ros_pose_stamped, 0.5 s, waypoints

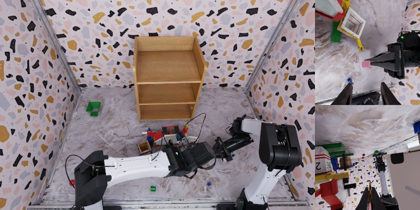R 217 -188 99, -26 85 -46, -97 -21 16, 3. L 184 -124 174, 48 -49 -73, 23 -73 64, 41. Camera -127 69 883, 64 -3 -77, -2 -100 2
right_pose: {position: {x: 0.2171, y: -0.1882, z: 0.0995}, orientation: {x: -0.638, y: 0.567, z: 0.445, w: 0.272}}
right_gripper: {position: 0.0029}
left_pose: {position: {x: 0.1844, y: -0.1241, z: 0.1741}, orientation: {x: 0.909, y: 0.196, z: 0.196, w: 0.311}}
left_gripper: {position: 0.0413}

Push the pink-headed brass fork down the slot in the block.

right_pose: {position: {x: 0.2174, y: -0.1871, z: 0.1056}, orientation: {x: -0.632, y: 0.568, z: 0.447, w: 0.277}}
right_gripper: {position: 0.0000}
left_pose: {position: {x: 0.1876, y: -0.1272, z: 0.1734}, orientation: {x: 0.903, y: 0.208, z: 0.208, w: 0.313}}
left_gripper: {position: 0.0402}
